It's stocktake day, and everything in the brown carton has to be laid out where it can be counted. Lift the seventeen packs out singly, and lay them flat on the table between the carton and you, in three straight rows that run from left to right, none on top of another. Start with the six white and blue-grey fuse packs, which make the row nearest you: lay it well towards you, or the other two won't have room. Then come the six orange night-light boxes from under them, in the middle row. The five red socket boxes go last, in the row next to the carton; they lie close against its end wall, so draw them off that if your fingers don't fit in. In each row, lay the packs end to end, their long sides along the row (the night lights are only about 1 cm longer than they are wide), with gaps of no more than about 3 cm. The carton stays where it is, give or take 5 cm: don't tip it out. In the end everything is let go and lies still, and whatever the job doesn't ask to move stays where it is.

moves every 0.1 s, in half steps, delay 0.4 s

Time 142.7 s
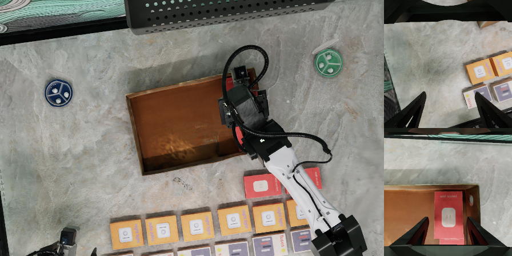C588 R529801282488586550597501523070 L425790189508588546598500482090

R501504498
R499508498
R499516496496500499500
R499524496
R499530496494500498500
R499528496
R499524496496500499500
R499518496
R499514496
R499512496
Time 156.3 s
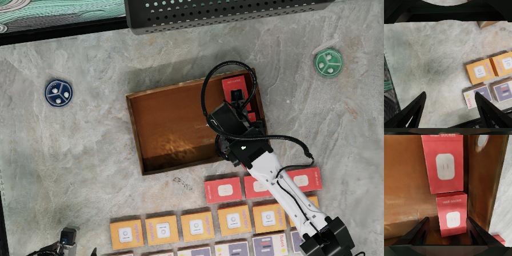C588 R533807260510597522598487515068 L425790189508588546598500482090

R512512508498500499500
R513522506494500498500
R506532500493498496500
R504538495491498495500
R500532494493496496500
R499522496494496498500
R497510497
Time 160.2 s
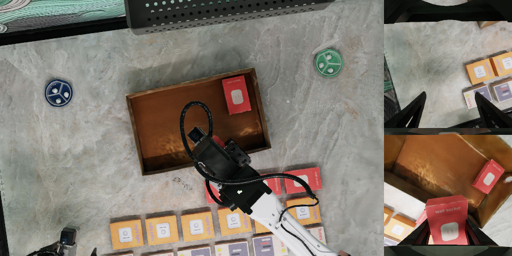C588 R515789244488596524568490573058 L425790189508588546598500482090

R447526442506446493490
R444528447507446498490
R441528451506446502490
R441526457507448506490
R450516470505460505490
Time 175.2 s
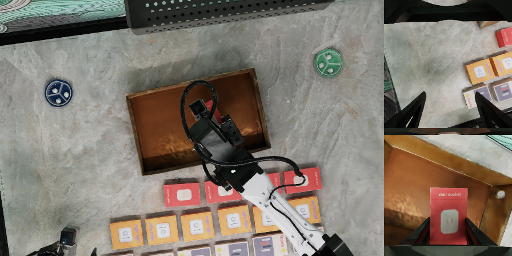C588 R511798262486589543582486556057 L425790189508588546598500482090

R434436430504456501490
R436448429504456501490
R438454429504456501490
R436466429502454501490
R435472428502454501490
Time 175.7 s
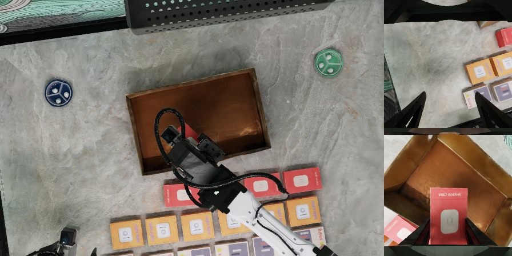C588 R498795250479591536563484576057 L425790189508588546598500482090

R432478430501454502490
R435484426501454502490
R435486426501454502490
R435486428501454502490
R433488428501454504490
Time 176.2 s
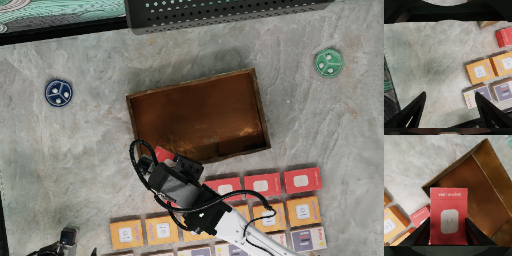C588 R486791237470591530539483590057 L425790189508588546598500482090

R435494428501454504490
R446512433499454504490
R455524444499458504490
R469518462500468506490
R479518478502476507490
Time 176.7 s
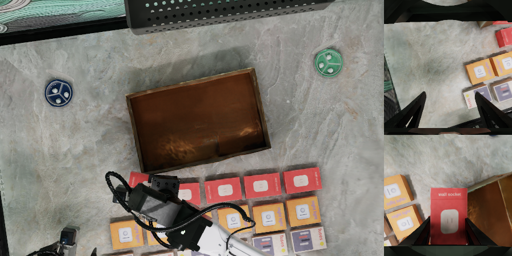C588 R472793225464591521512482598057 L425790189508588546598500482090

R487520486500482508490
R491518489500486508490
R490512491500488508490
R488502492501490511490
R487496494501492511490
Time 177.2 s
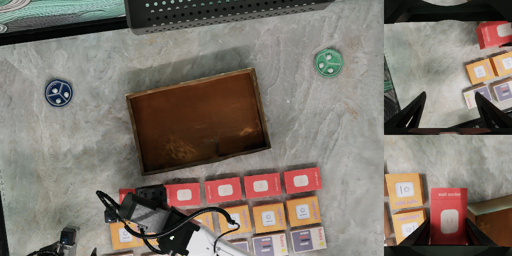C588 R467801218462592513492483598057 L425790189508588546598500482090

R489496495499494510490
R489494495500496508490
R491496495500496508490
R495500496500498508490
R497498495498498506490
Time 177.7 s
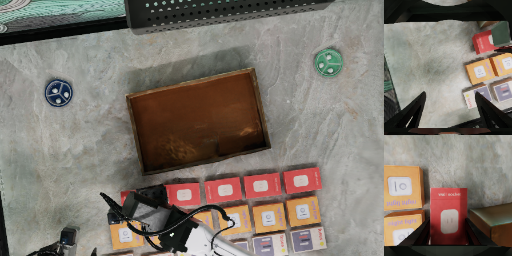C588 R467807217462592510486483598057 L425790189508588546598500482090

R495490496498498506490
R490478499500498508490
R490478497500498508490
R490478497500498508490
R492480498500498508490
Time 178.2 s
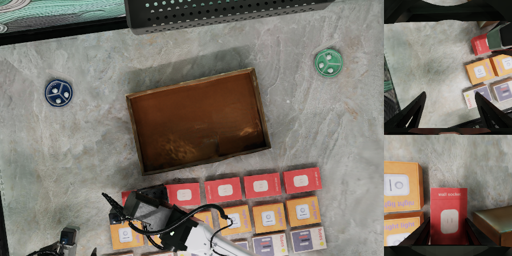C588 R467810216462592510485483597057 L425790189508588546598500482090

R492480498500500508490
R496482499
R498482499
R498480499
R498478501
R498478501
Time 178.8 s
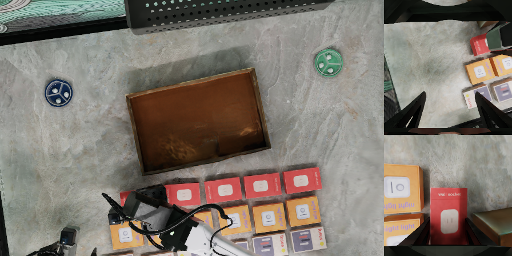C588 R466810216460591509485483597057 L425790189508588546598500482090

R499482502
R500492500
hold
R502506499
R502506499
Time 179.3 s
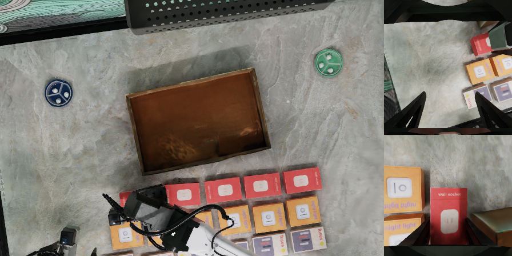C588 R466808216458590510485483597057 L425790189508588546598500482090

R500504500
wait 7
R502518499499498496490
R505532497498498493490
R509542496495500488490
R512552495492500483490
R512554495494498484490
R512552495494498486490
R512540495496498491514
R507532496498498493512
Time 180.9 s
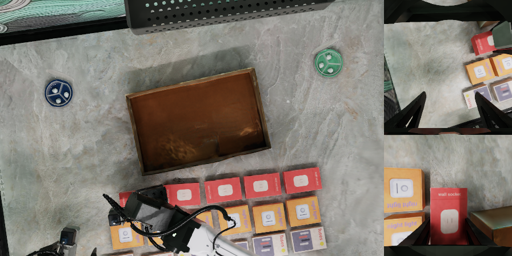C588 R466808216458590510485483597057 L425790189508588546598500482090

R507528498498498493508
R507528496498498493500
R507528498498498493500
R507530498498498493500
R501508496495500496500
